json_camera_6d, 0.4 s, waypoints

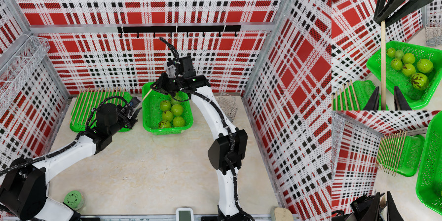R -53 -104 830, -80 1 60, 57 32 75, 8. L -126 -13 843, 50 -48 72, 74 67 -7, 20. Camera 903, -1 -64 -77
{"right": {"position": [-0.053, -0.104, 0.830], "rotation": [0.190, -0.946, 0.262, 0.574, 0.323, 0.752], "gripper": 0.008}, "left": {"position": [-0.126, -0.013, 0.843], "rotation": [0.452, -0.560, -0.694, 0.735, 0.674, -0.065], "gripper": 0.020}}

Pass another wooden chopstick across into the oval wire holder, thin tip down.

{"right": {"position": [0.057, -0.124, 0.797], "rotation": [0.170, -0.985, 0.043, 0.742, 0.156, 0.652], "gripper": 0.000}, "left": {"position": [-0.168, -0.030, 0.876], "rotation": [0.350, -0.836, -0.423, 0.893, 0.434, -0.119], "gripper": 0.020}}
